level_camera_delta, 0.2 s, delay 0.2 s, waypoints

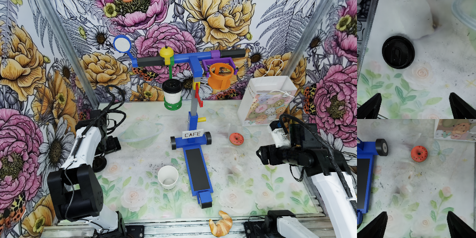R 353 624 353, -11 82 56, 98 1 18, 81. L -335 734 405, -20 97 11, 88 13 46, 93. Camera 860, 0 77 64, 100 0 0

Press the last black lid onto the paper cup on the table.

R500500500500501501501 L461519506498500489501
